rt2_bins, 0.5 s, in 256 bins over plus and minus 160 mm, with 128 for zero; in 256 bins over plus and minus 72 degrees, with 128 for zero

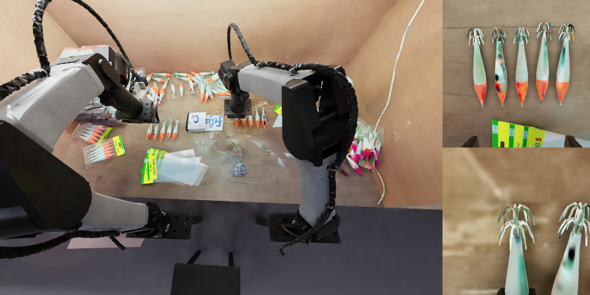R 404 -30 20, 12 0 -99, 0 -100 0, 15. L 327 282 120, 19 0 -98, -3 -100 0, 60. Camera 29 6 568, 40 4 -91, 2 -100 -4

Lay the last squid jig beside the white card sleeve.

0 128 128 128 128 128 128 234 128 128 128 128 128 128 92
